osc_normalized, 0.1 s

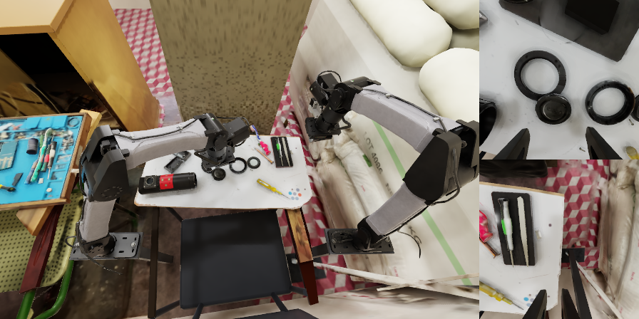R 329 -283 135, 13 2 -99, 6 -100 -1, 16. L 264 59 71, 17 4 -98, 34 -94 2, 58. Camera -88 -1 727, 49 -2 -87, -2 -100 2

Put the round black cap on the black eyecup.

[0.000, 0.000, 0.000, 0.000, 0.000, 0.000, 0.65, -0.010, -0.007, -0.009, -0.001, -0.002, 0.037, -0.43]
